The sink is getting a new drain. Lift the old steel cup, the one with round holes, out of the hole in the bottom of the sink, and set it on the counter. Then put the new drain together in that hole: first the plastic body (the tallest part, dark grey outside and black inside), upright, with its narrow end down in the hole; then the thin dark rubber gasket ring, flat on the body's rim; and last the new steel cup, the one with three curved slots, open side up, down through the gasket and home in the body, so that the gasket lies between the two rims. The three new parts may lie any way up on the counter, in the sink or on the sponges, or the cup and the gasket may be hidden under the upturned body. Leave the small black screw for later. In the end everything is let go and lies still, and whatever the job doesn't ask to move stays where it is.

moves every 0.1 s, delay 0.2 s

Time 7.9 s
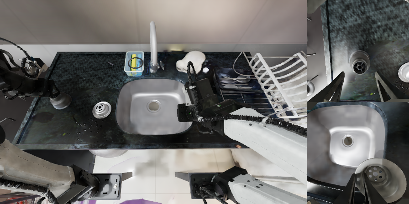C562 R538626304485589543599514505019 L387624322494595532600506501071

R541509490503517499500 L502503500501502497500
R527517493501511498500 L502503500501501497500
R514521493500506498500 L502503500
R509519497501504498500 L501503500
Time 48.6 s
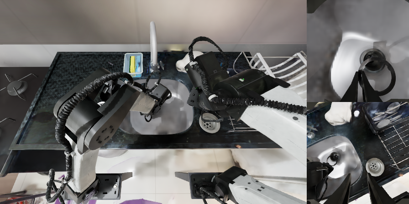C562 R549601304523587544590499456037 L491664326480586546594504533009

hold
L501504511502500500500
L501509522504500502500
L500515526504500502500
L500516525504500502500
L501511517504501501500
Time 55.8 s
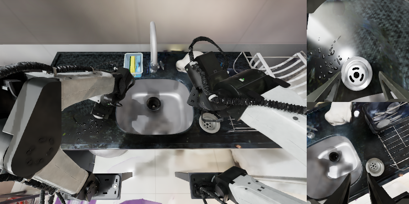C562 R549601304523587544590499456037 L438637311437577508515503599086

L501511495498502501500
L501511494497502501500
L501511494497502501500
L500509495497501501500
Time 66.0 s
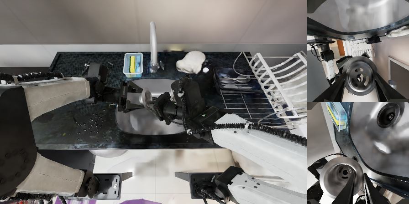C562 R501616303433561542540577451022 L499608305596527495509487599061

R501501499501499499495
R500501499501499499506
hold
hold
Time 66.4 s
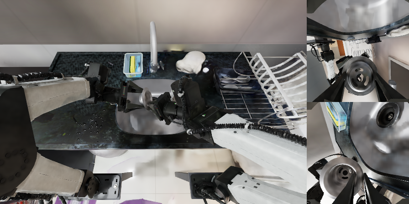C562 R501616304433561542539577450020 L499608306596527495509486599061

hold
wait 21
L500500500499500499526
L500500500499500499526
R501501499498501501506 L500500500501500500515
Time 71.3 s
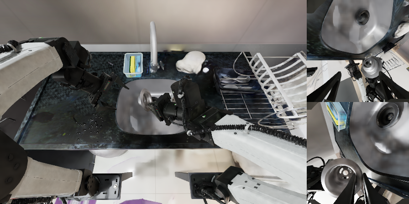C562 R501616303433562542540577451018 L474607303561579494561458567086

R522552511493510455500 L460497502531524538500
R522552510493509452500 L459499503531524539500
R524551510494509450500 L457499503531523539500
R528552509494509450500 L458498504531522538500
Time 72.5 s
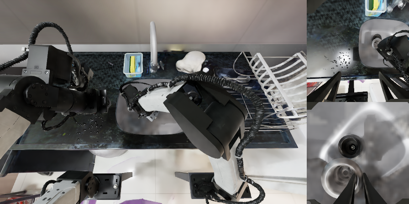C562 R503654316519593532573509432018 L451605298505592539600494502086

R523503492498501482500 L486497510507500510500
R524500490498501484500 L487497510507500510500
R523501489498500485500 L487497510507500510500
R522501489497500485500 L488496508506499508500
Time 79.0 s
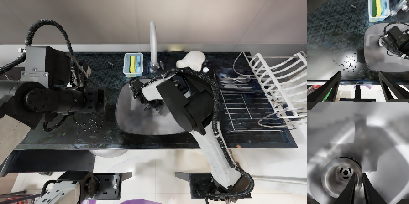C562 R513665329532591528572495431018 L447603302496589546600505500086

R500499502
R500499502
hold
hold
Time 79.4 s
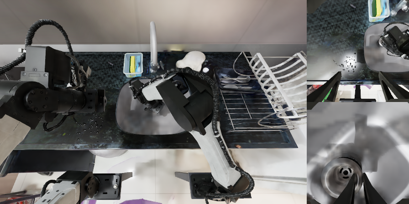C562 R513665329532591528572496431018 L447603302496589546600505500086

R500500501
R500502502
R500504502
R500505501500499499500
R500504501
R499501502
R499500503
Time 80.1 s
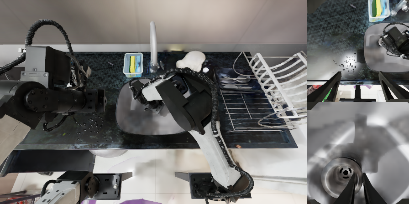C562 R513667329532591528572496431018 L447603302496589546600505500086

R499500502
R500500502
R499499502
R499499502
R499499502
R499499502
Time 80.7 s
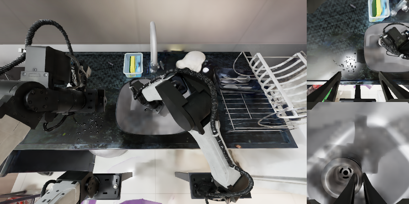C562 R513667329532590528572495431018 L447603302496589546600505500086

R499499502
R498499502
R498499502
R499499502
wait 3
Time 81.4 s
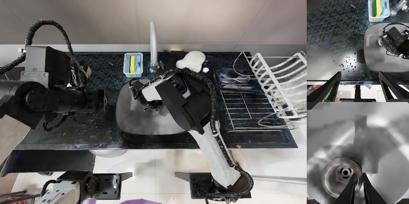C562 R513667329532590528573495431018 L447603302496589546600505500086

R499502500
R499505501501501501500
R499508501
R499509500
R500509499
R500507499
R501505499
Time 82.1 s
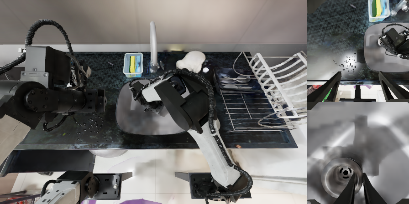C562 R513669329532590529573496431018 L447603302496589546600505500086

R501505499
R501505498
R501505498
R502505498
R502505498
R502505498
R501505498
R501505498499500499528
R501505498499500499528
R501502498499500499516
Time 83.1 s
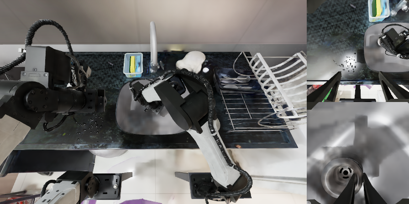C562 R512670330532590529573497431023 L447603302496589546600505500086

R500495500
R499492502
R499492502
R498479504502500501500
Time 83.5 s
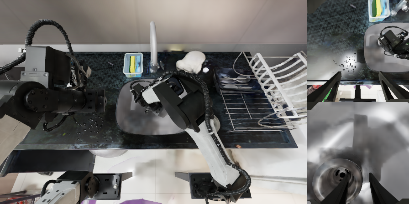C562 R513672329533590528572495431045 L447603302496589546600505500086

R497466507503499500500
R499455504506496500500
R502446501509493500500
R515442485508490498500
R523444473507488497500
R529445466505487497500
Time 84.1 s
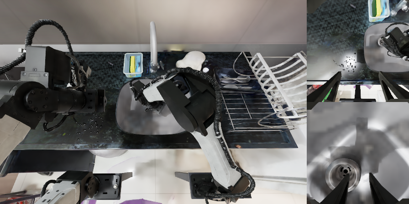C562 R514665329533589531573497432045 L447603302496589546600505500086

R530445466504487497500
R530444470502487498500
R532444471500487498500
R535443471496488498500
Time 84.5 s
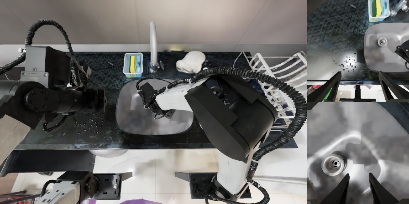C562 R525647317532587538579497439045 L447603302496589546600505500086

R541443469493488496500
R542441472492489497500
R541442472491489498500
R536447475492489499500
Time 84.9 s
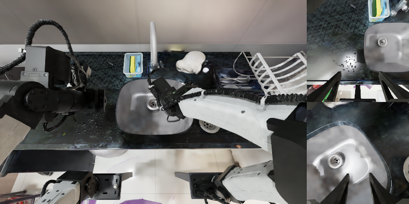C562 R533629312529585544584500446045 L447603302496589546600505500086

R531450478494490501500
R520457485497491502500
R513464489499492503500
R505479491498493503500
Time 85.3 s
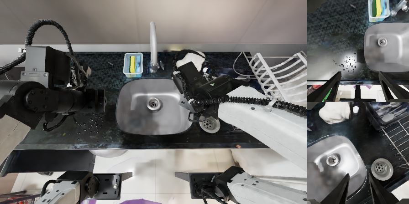C562 R547608306528585544587498450045 L447603302496589546600505500086

R500490493498494502500
R496494496498495503500
R495494498499496503500
R494494499500496504500
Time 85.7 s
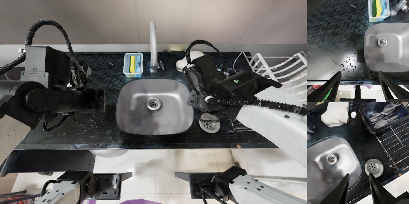C562 R551603304527586544588497452045 L447603302496589546600505500086

R494493500500496504500
R495493500501497504500
R497494500501498503500
R499497500
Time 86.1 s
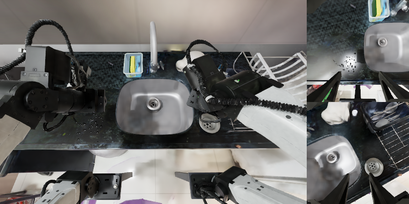C562 R550603303525587543589497454045 L447603302496589546600505500086

hold
hold
hold
hold
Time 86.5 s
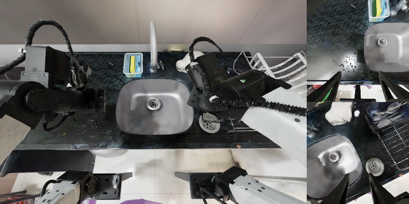C562 R549601304522587544590500456045 L447603302496589546600505500086

hold
hold
hold
hold
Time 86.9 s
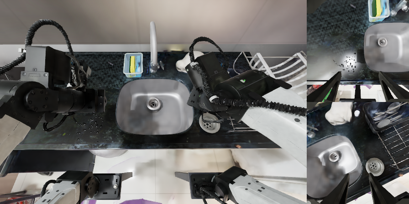C562 R549601303522587544590500456045 L447603302496589546600505500086

hold
hold
hold
hold
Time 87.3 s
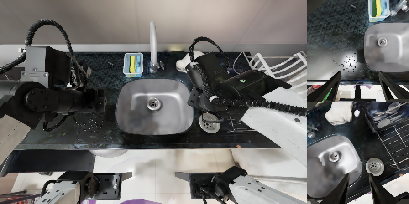C562 R549601304522587544590500456045 L447603302496589546600505500086

hold
hold
hold
hold
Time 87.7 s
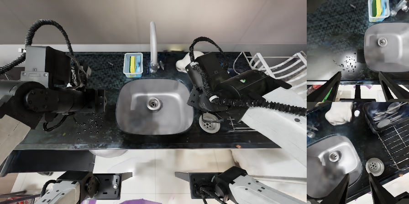C562 R549601304522587544590500456045 L447603302496589546600505500086

done
